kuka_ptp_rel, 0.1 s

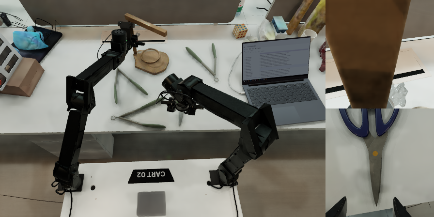R joints 37 91 68 -56 12 48, 271 -138 84, 25 -6 -97, -20 -98 1, 48. L joints -19 146 125 4 -3 -3, 688 79 125, 91 -26 -32, -26 -96 5, 18. Camera -138 -47 847, 48 -1 -88, -3 -100 0

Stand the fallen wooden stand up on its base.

R: GRIP(46.1)
L: PTP_REL {A1 -0.01, A2 0.16, A3 0.08, A4 -0.32, A5 -0.14, A6 0.18}
L: GRIP(7.7)
